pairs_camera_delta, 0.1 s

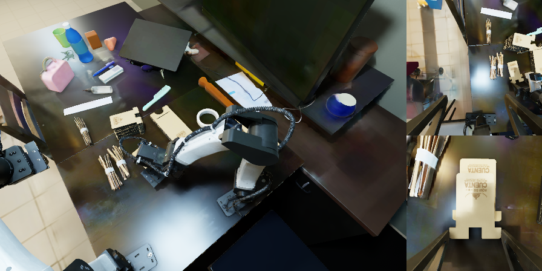R -169 125 802, -36 21 91, 66 -63 41, 88. L -424 82 492, -25 14 96, 83 -47 29, 94. Camera 767, 1 -53 -85

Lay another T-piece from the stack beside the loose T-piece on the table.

R: position x=-3 y=-2 z=+4 rotation rx=+1.8 ry=-0.6 rz=+2.7 grip=-11 | L: position x=+0 y=+0 z=+0
